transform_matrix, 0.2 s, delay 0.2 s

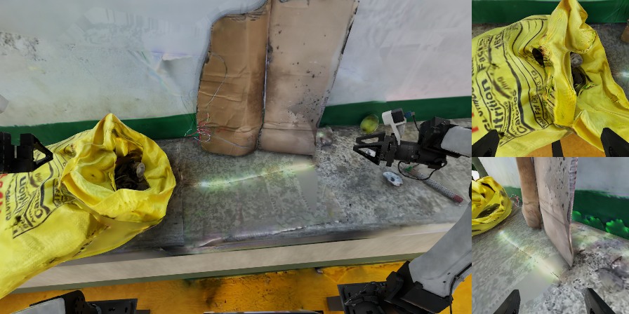R 397 -387 116, 47 84 -29, 73 -55 -41, 59. L 273 401 317, 48 -1 -88, 0 -100 1, 95. Camera 4 -2 692, 54 -2 -84, -6 -100 -2
right matrix: 0.504 0.727 0.466 0.397 0.021 -0.549 0.835 -0.387 0.863 -0.412 -0.292 0.116; gripper: 0.059
left matrix: 0.879 0.005 0.476 0.273 0.009 -1.000 -0.007 0.401 0.476 0.011 -0.879 0.317; gripper: 0.095

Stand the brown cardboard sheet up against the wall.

done
